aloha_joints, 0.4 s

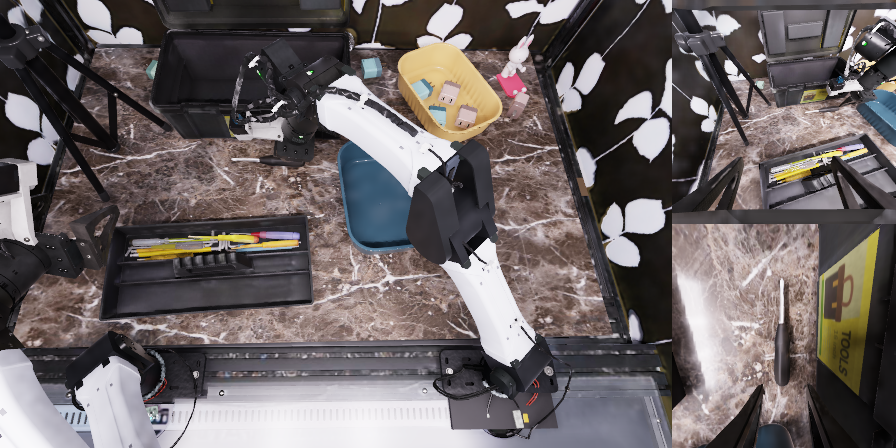R joints 41 142 133 -61 -4 -48, 414 73 79, 20 28 -94, 98 -3 20, 43. L joints 45 31 44 -53 47 33, 206 331 242, 87 -15 -47, -17 -98 -1, 92. Camera 0 0 700, 38 -3 -93, -1 -100 3
[0.791, 0.545, 0.765, -0.931, 0.814, 0.575, 0.98, 0.718, 2.471, 2.319, -1.072, -0.072, -0.844, 0.46]

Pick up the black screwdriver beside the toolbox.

[0.791, 0.545, 0.765, -0.931, 0.814, 0.575, 0.99, 0.717, 2.446, 2.254, -1.008, -0.037, -0.857, 0.47]
